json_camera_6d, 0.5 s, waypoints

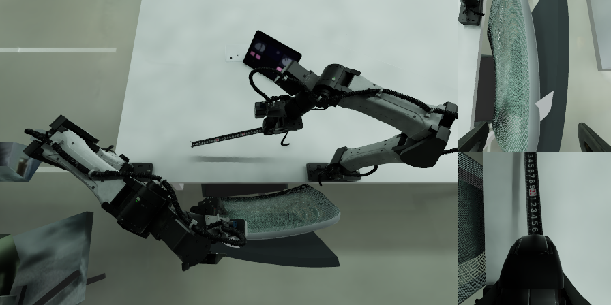R 152 -93 724, -35 31 88, -4 -95 31, 43. L -16 201 552, 60 38 70, -4 89 -45, 93. Camera 856, 0 -32 -95
{"right": {"position": [0.152, -0.093, 0.724], "rotation": [-0.934, -0.072, -0.350, -0.044, -0.948, 0.315], "gripper": 0.043}, "left": {"position": [-0.016, 0.201, 0.552], "rotation": [0.797, -0.248, -0.551, -0.035, 0.892, -0.451], "gripper": 0.093}}

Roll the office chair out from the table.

{"right": {"position": [0.152, -0.093, 0.724], "rotation": [-0.934, -0.072, -0.350, -0.044, -0.948, 0.315], "gripper": 0.000}, "left": {"position": [-0.004, 0.214, 0.580], "rotation": [0.798, -0.247, -0.550, -0.037, 0.891, -0.453], "gripper": 0.094}}
